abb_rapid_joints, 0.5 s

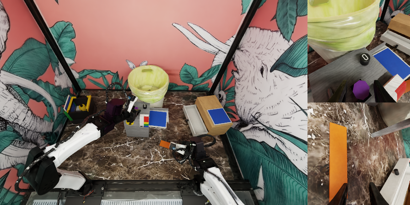R joints 13 38 13 -19 -8 -64, 224 -229 75, 68 29 -67, 74 -28 62, 35. L joints -34 81 63 -9 2 2, 362 46 251, 70 -54 -47, -61 -79 0, 42. Camera -122 -35 904, 63 -3 -77, -1 -100 3
T_ROB_R: MoveAbsJ [13.5,37.7,13.1,-18.6,-7.8,-64.0], vmax, fine, tool0;
T_ROB_R: g_MoveTo 34.7;
T_ROB_L: MoveAbsJ [-34.3,81.0,62.7,-9.4,1.7,1.8], vmax, fine, tool0;
T_ROB_L: g_MoveTo 42.0;

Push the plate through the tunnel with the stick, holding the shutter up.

T_ROB_R: MoveAbsJ [-23.3,60.0,28.7,-46.5,-34.7,-98.7], vmax, fine, tool0;
T_ROB_R: g_MoveTo 34.0;
T_ROB_L: MoveAbsJ [-34.4,80.8,62.4,-9.5,1.8,1.8], vmax, fine, tool0;
